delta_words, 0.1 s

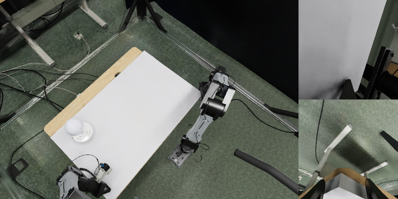R 326 1044 465, -17 98 6, 3 7 -100, 64. L -206 1030 -69, 63 75 -20, 70 -66 -28, 0. Camera 1042, 0 92 38, 100 0 0

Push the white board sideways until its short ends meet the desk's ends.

R left 23 down 9 near 15 tipnear 3 ccw 2 tipleft 5 close 1 L right 1 up 1 near 6 tipnear 1 cw 1
